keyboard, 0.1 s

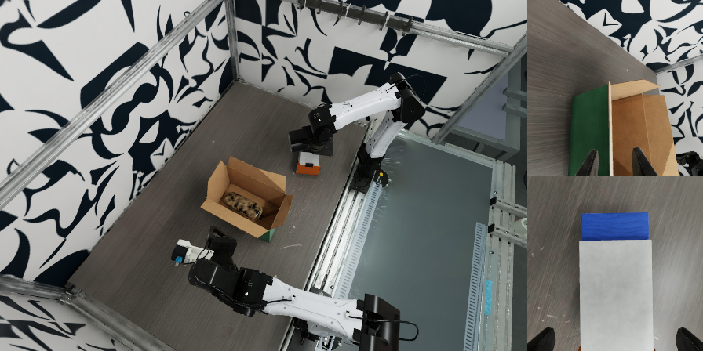R 185 821 596, 5 90 43, 99 1 -13, 91. L -138 710 226, -36 42 83, 34 -77 54, 29. Camera 944, 0 87 50, 100 0 0

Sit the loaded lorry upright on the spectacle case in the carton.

R> d1 f6 w4
